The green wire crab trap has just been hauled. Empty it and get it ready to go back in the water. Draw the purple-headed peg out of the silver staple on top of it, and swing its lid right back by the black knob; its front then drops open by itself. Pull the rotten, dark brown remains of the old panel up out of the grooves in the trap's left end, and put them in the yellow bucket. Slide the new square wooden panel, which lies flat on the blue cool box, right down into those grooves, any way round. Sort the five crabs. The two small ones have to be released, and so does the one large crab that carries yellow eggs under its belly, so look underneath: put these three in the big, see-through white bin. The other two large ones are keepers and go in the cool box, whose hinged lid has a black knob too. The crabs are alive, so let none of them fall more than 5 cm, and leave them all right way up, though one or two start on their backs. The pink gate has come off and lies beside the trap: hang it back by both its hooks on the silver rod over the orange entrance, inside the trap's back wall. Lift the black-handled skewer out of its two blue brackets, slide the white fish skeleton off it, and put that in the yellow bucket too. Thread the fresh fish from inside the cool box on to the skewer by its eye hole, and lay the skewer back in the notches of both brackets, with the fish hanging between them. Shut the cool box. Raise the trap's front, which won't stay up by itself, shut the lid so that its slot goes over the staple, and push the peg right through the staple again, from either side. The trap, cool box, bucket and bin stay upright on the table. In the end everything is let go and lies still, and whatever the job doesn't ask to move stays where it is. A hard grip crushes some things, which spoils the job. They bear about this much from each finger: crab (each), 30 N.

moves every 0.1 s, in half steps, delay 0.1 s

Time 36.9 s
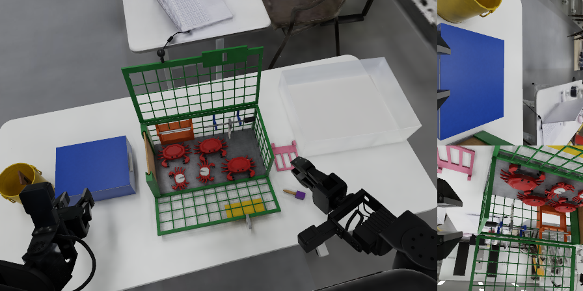C562 R544680332446528579480404521029e638627243 L415684315485557581598499519041e410634188

L441562465510496500500
L459544473
L480516489
L491504496
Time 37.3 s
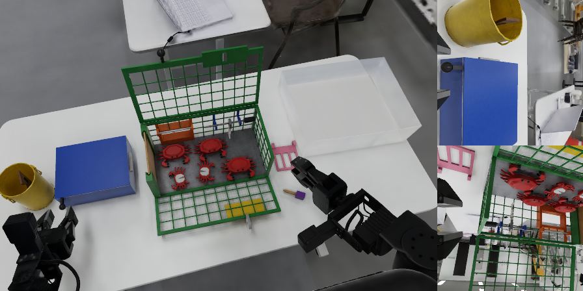C562 R544680332446528579480404521029e638627243 L402696308483551585598500520041e414635181

L496498501
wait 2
L494508517502500500493
L490518531502500500493
L491522537502500500495
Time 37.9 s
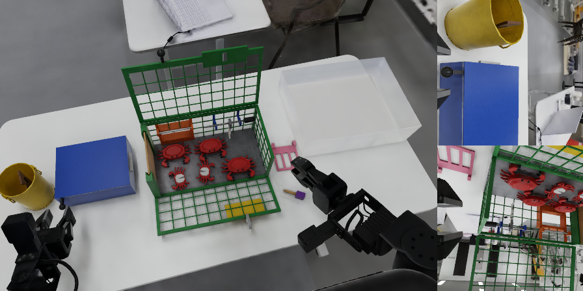C562 R544680332446528579480404521029e638627243 L400697309482550585598500520038e414636183

L490520539
L496510524500500498465
L501502511500500498465
L501500502500500500478
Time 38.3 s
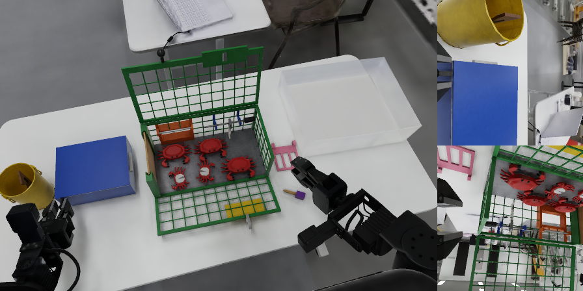C562 R544680332446528579480404521029e638627243 L399700315483550585598500520019e416640188

L500502500500500500485
L500502500500500500485
L500502500500500500485
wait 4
R484494500500508498500 L500484500
R467490498499514498500 L500468498504500501490
R424478492495528503500 L499432506510500502490
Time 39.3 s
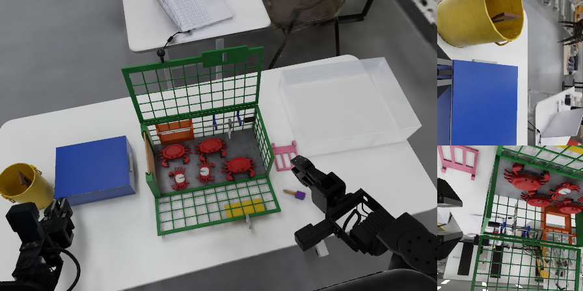C562 R543679333450529581478405521029e634631242 L399699315483549585598500520016e415639188

R399468494494540501500 L497412512512500503490
R385478515492542506500 L494400525514500503490
R399496549495544505500 L492400533514500503490
R440522586498536501500 L489404545516500504490
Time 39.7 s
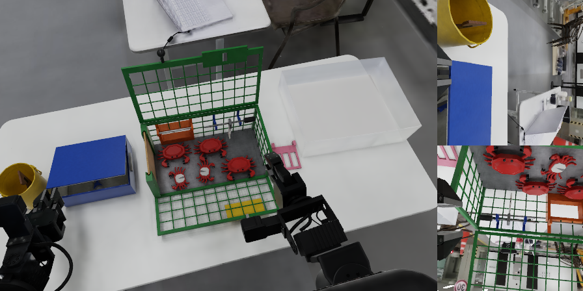C562 R527676335476534591485406531029e609651242 L398684318482544588598499521016e413636186

R466538605498524501500 L487406554516500504490
R498544617499524498500 L486414565514500503490
R497540613499522498500 L484416572516502504490
R496528582498516500500 L483430578516500504490
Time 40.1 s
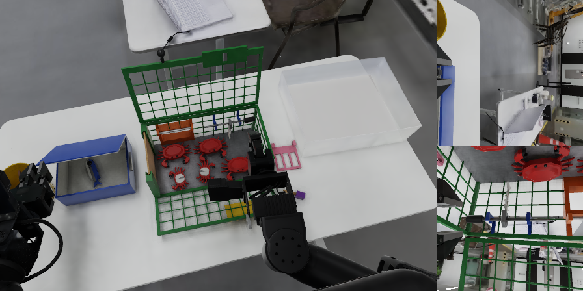C562 R520685356494536593491407535029e584656251 L396668329481535592598500521016e411635193

R499514555500510500500 L482438580514500503490
R500506527e488488532 L483452586514500503490
R502502509e504490526 L482460590514500503490e523518584
R497494503 L479474592512500503490
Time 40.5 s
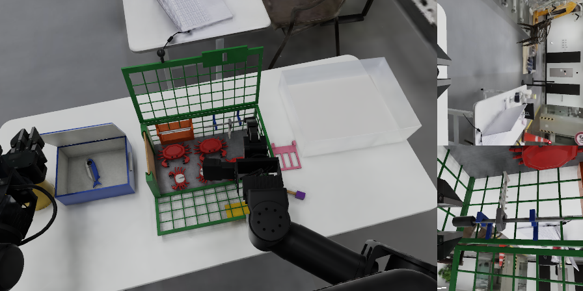C562 R520688365500537593494407537029e576655257 L393658345481526595598500520016e412637207

R494496501 L479486592512498501490
L483496570510498500490
L488502549506498499490
Re507494514 L492502523502500500527
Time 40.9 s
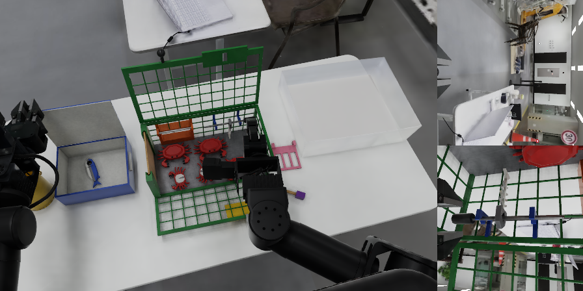C562 R520688365500536593493407536029e577654259 L390655361480518596598500520016e417639222

Re507494514 L496502507500500500527
R500494502 L498500500500500500522
L500496500500500500506
R502504499
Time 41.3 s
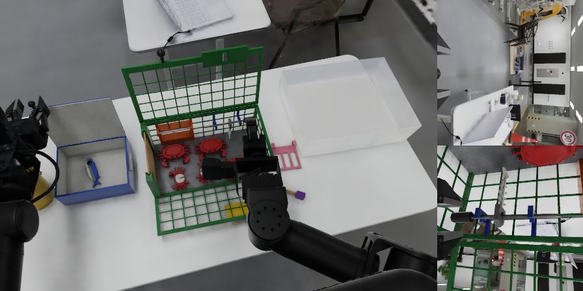C562 R520687365500536593493407535029e577654260 L389656363480518596598500520041e418639225

L500496500
hold
hold
hold
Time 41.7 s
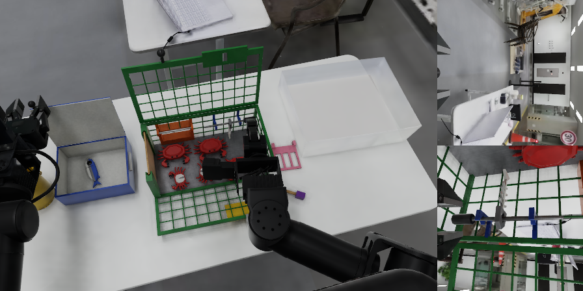C562 R520688365500536593493407536029e577654260 L389656363480518596598500520041e418639225

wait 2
R498506516
R498512533
R502514542
R502514542
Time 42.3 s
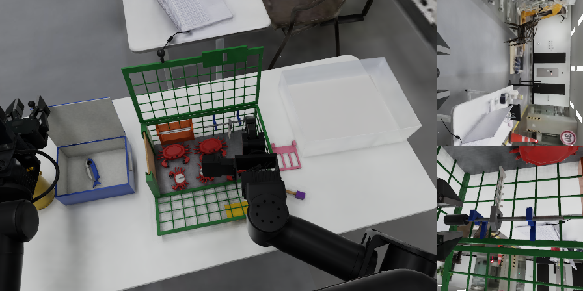C562 R519690369499536593493407536029e576653262 L389656363480518596598500520041e418639225

R502508525500500500471e495490521
R502502509500500500471e503494513
R501498502500500498483
R500504498498500500486
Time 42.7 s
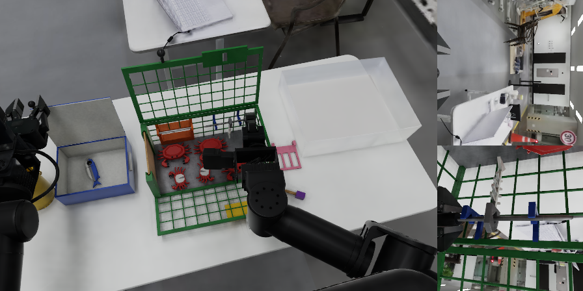C562 R520691373499536593493407536015e574651265 L389656363480518596598500520041e418639225

R500502500500500500486
R500502500500500500486
hold
hold
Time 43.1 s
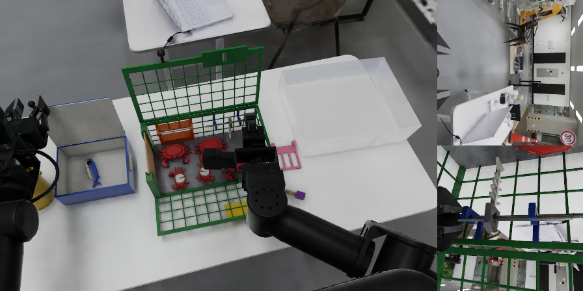C562 R520691373499536593493407536015e575651265 L389656363480518596598500520041e418639224

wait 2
R500488500 L504496484
R500474500 L506494468
R501454486 L526492445498504501500
R503444470 L549488428495510503500
R500438442502492500490e557496504 L579488437489520503500
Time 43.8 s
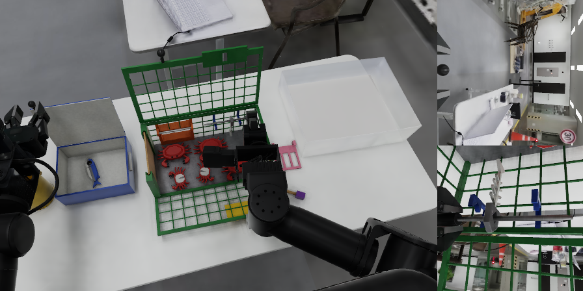C562 R520685371500537593493407537015e578651266 L393653355482518597598500519041e415639217

R497432419502488500490e570494501 L600490453484526506500
R468420420502466500490 L612482462484528506500
R440416426502444500490 L616482463484530506500
R441412440504440499490 L618482463484530506500
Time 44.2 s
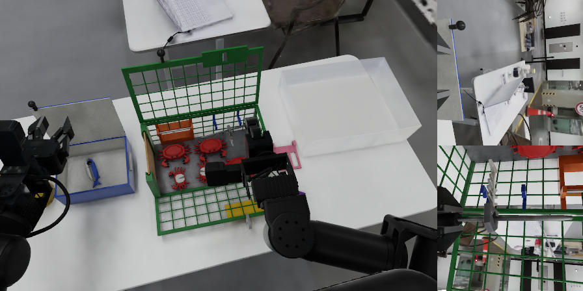C562 R516671356483537591487407535015e592648267 L413650345498529596600504500041e410635207

R439416448502440500490 L621484462484530506500e488486499
R455434464502456500490 L620480464486532507500e491488510
R478448482506474501490 L618476465486532505500
R489474493504488501490 L618476465484530506500
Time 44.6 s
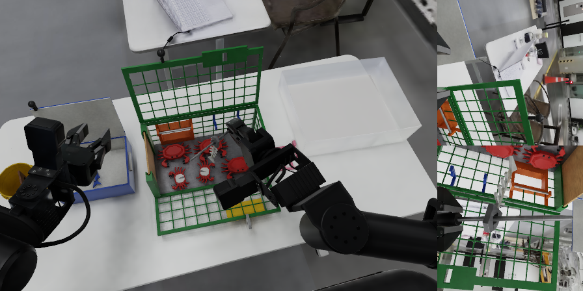C562 R505658347452537579475407528015e608641270 L438648337518541590597507478041e407631207

R500486502 L620476466484530506500
R500492502 L619470468488532505500
R500494500 L619472468488532505500
R500494500 L622478474484532504500
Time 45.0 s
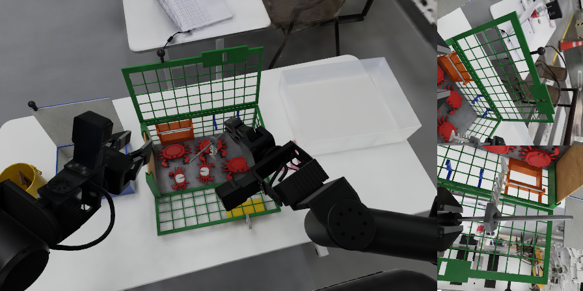C562 R504656346449536578474407526015e609639271 L461645329534553578590507456042e407629216

L624482481484534504500
L611502509486534505500
L599524533484534506500
L568528533486524505500
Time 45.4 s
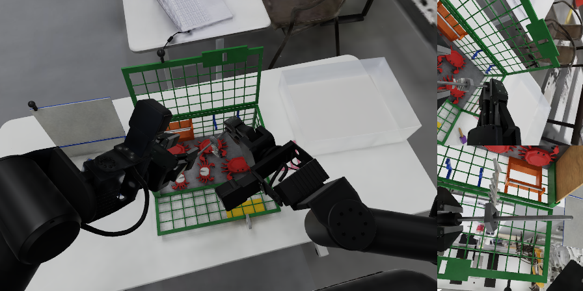C562 R504656346449536578474407526015e609639271 L484645327549563560576503436042e412629233

L540518528493516502500
L517510516498506501500e499478520
L507504504e496486509
hold
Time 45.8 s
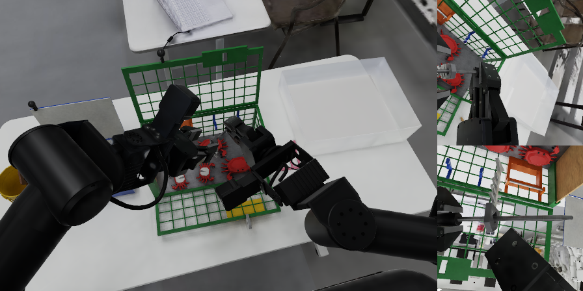C562 R504655346449536578474407526015e609639271 L492648331553566553570500429042e416625243

hold
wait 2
L509512513
L519526521
L530532522
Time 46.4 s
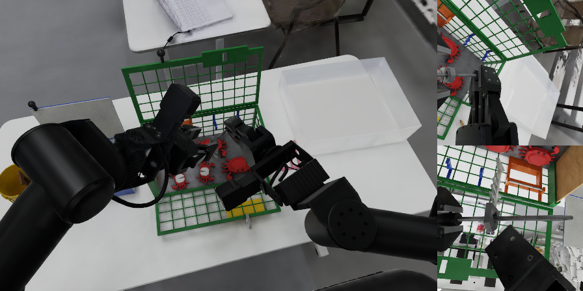C562 R504655346449536578474407526015e609639271 L492649332552566553571501429042e416624243

L530532522
L519518513499500498460
L510506502499500498460
L504500501500500498471
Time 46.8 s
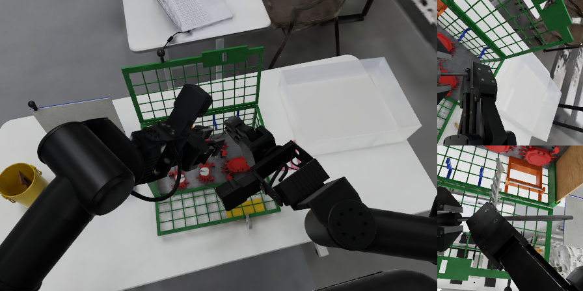C562 R504655346449536578474407526015e609639271 L497655336553566553570500429026e420626246

L502500500500500500478
L500500500500500500478
L502500500500500500478
hold
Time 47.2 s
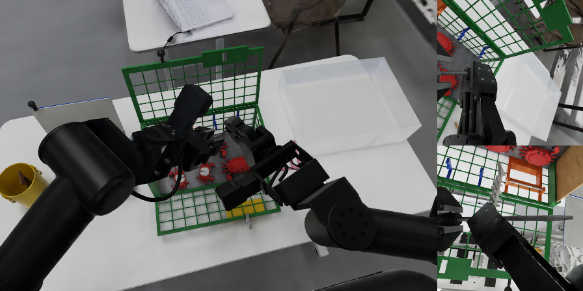C562 R504655346449536578474407526015e609639271 L497655336553566553570500429023e419626245

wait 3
L487500486
L475500475
L455502458
L445502447
L438504442
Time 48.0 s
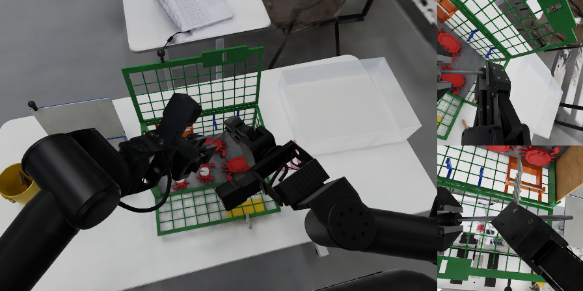C562 R504655346449535578474407526015e609639271 L493655332553566553570500429023e416626241

L440504442
L430504442
L420504441
L408504465500494502490
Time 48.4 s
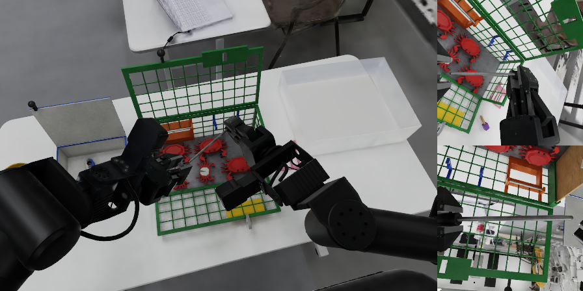C562 R504655346449535578474407526015e609639271 L478655319554566553570500429023e404621224

L402504488500490502490
L386502505501488502490
L371504512501486504490
L365504512499484504490e484466457
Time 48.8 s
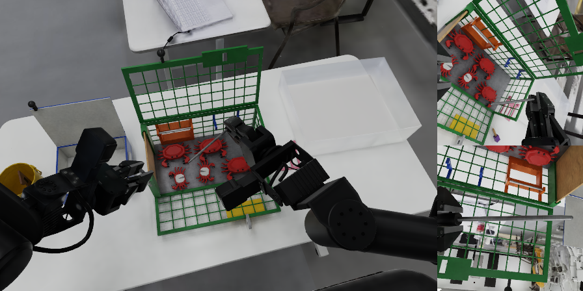C562 R504655346449535578474407526015e609639271 L457655317550565557574501433023e396612211

L367502513499484504490e488472464
L367502515499484504490
L367502515499484504490
L367500515501484502490
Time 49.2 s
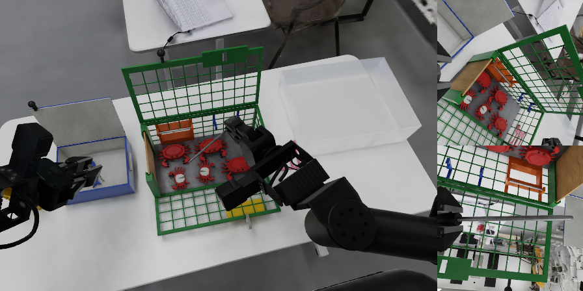C562 R504655346449535578474407526015e609639271 L431655320542567561581503441023e394606205

L367500513501486502490
L365502512499486504490
L367498515501484504490
L372496516501484502490
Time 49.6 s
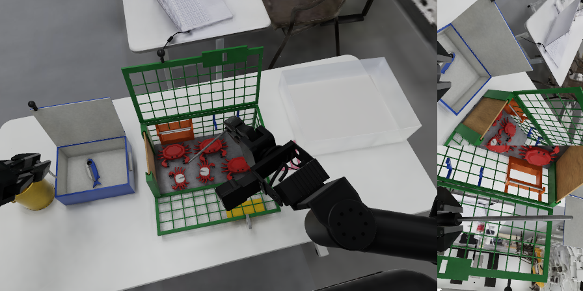C562 R504655346449535578474407526015e609639271 L403655323534567566586505450023e393604204

L377500515502486500490
L389510514502490500490
L401524509502492500490
L435548505
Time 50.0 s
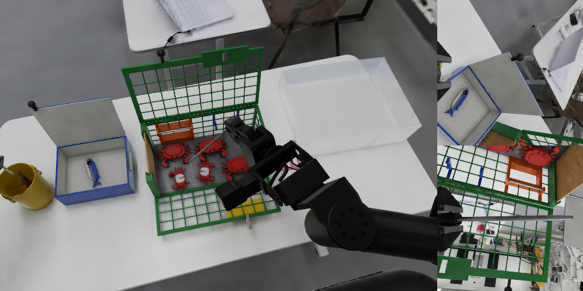C562 R504655346449535578474407526015e609639271 L379656325528567569590507457023e394607208

L461566499
L488580497
L499584496e520546517
L504588493e522546518
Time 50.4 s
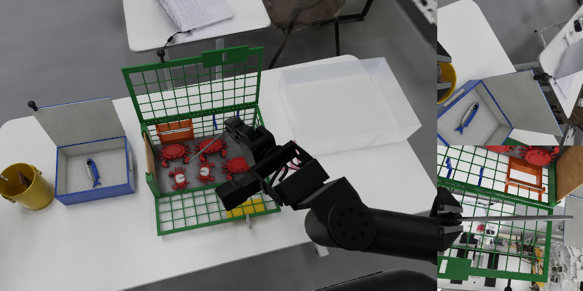C562 R504655346449535578474407526015e609639271 L371669325527566570591508458023e397613213

L503584495
L501568494
L505554497
L500526498498500500514
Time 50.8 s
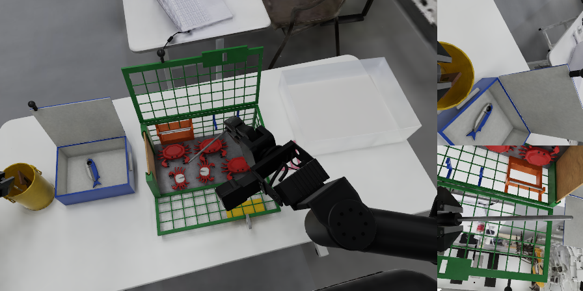C562 R504655346449535578474407526015e609639271 L371684325527566570591507459023e401621217

L502508500498500500510
L500496502500500500508
hold
hold
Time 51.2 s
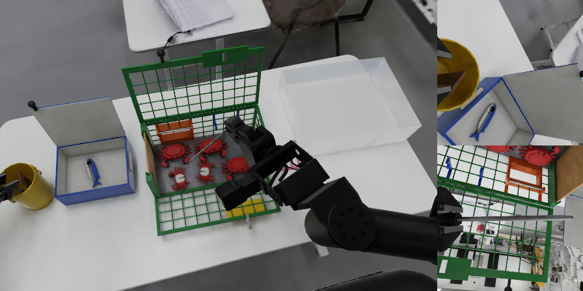C562 R504655346449535578474407526015e609639271 L371687324527567569591506459032e402621218

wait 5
L499484496
L498468493
L494444490
L495428486
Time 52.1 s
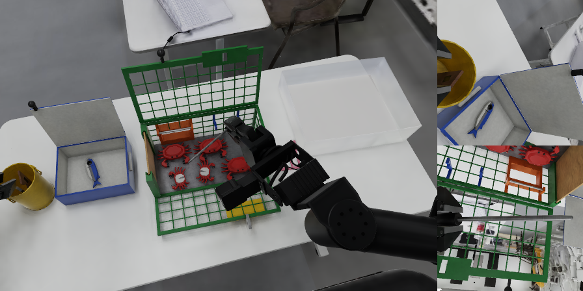C562 R504655346449535578474407526015e609639271 L372682324528567569591506458032e400619215

L514452501496486501511
L535486515490470500511
L579512532483456496507
L594522544479444495500
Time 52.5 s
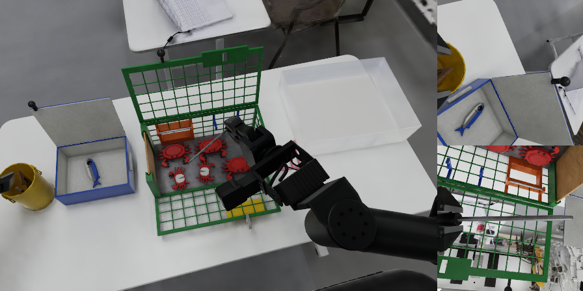C562 R504655346449535578474407526015e609639271 L375676325515571569597503476041e398616212

L614522557481444493500
L574506541491466496500
L577506546491462494500e577570579
L574540543484448496500
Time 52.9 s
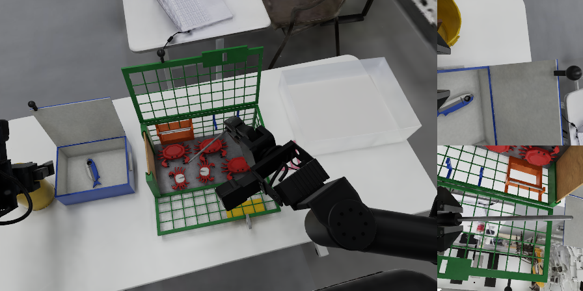C562 R504655346449535578474407526015e609639271 L391681332492580559599501512042e408627223

L615570553485450486500e632580599
L583590533490466489500
L555600518496480493500
L527584500494488499500
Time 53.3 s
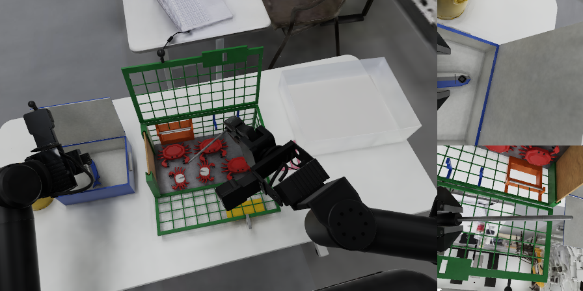C562 R504655346449535578474407526015e609639271 L406694340479585548591500541042e427640237

L525560498495496497500
L508526500
L504510499
hold
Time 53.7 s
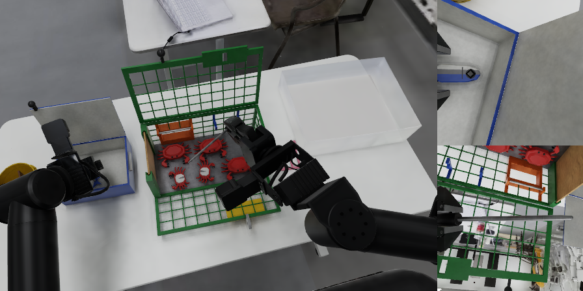C562 R504655346449535578474407526015e609639271 L410704340478586545590500544042e431642238

hold
L501512504
L498520508
L497532514
L495538519
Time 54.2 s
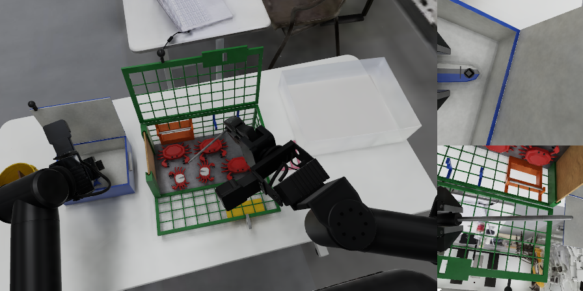C562 R504655346449535578474407526015e609639271 L409707341478586545590500544042e431641239

L496532516
L497522512
L498510508500502500460
L501502502500502500460
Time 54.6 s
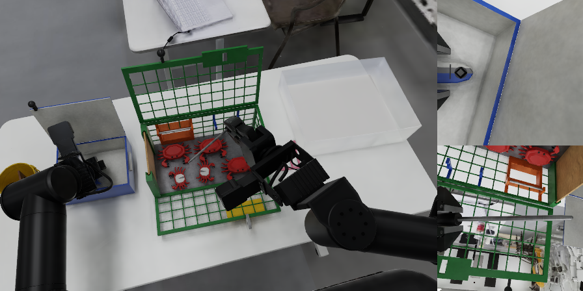C562 R504655346449535578474407526015e609639271 L408713344478587545590500544036e432640243

L500500502500500502471
L498500500500500502476
L500500500500500500476
L500500500500500500476
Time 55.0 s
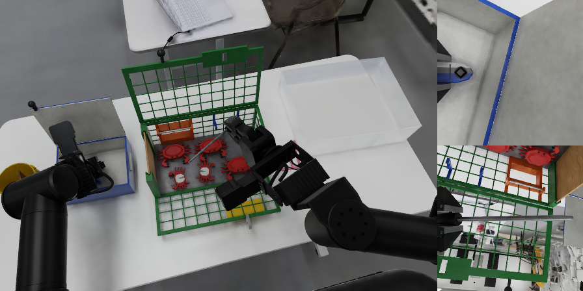C562 R504655346449535578474407526015e609639271 L408713344478586545590500543026e432639243

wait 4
L501484496
L501466494
L498428491
L497398487
L515384481517506496490
